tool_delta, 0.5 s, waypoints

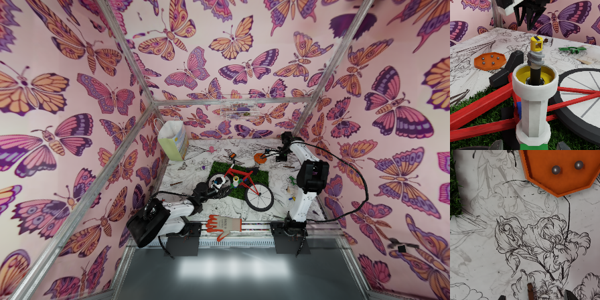R 374 768 548, -5 98 20, 21 -19 96, 38. L 6 729 334, 86 15 49, 49 1 -87, 37. Camera 883, -1 77 64, 100 2 0

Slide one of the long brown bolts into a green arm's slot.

R427511530514468495501 L500499500500500500501
